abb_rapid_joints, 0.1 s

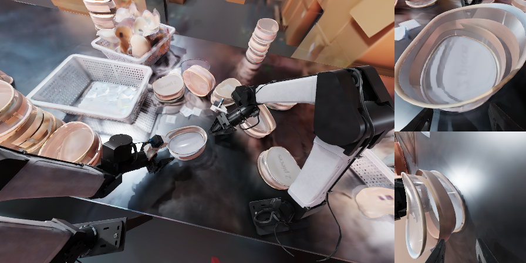R joints 9 119 72 -49 -50 -8, 315 -126 42, -19 75 -63, 16 -61 -78, 36. L joints -29 102 17 50 32 19, 248 70 26, 36 -80 -49, -91 -41 1, 66. Camera 59 10 530, 47 -12 -87, -12 -99 7
T_ROB_R: MoveAbsJ [9.3,119.1,71.8,-48.6,-50.4,-8.3], vmax, fine, tool0;
T_ROB_R: g_MoveTo 36.2;
T_ROB_L: MoveAbsJ [-28.9,101.7,16.6,50.3,31.6,19.1], vmax, fine, tool0;
T_ROB_L: g_MoveTo 65.5;

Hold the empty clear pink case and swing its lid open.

T_ROB_R: MoveAbsJ [9.3,119.9,72.7,-50.2,-51.2,-8.4], vmax, fine, tool0;
T_ROB_R: g_MoveTo 36.0;
T_ROB_L: g_MoveTo 64.3;
